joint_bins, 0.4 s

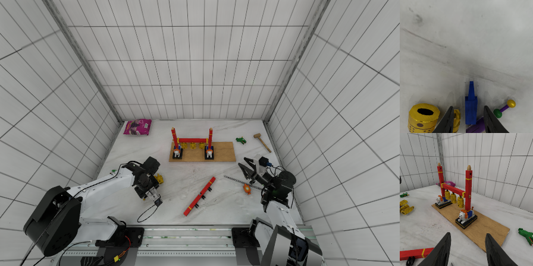R joints -27 60 12 45 -69 -4, 277 -266 187, 74 67 -4, 67 -74 0, 42. L joints -28 82 43 -49 0 108, 194 201 24, 2 0 -100, -70 72 -1, 38. Camera -47 -62 794, 64 1 -77, 0 -100 -1

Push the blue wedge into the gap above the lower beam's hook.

128 128 128 128 128 128 118 128 129 125 132 128 128 107
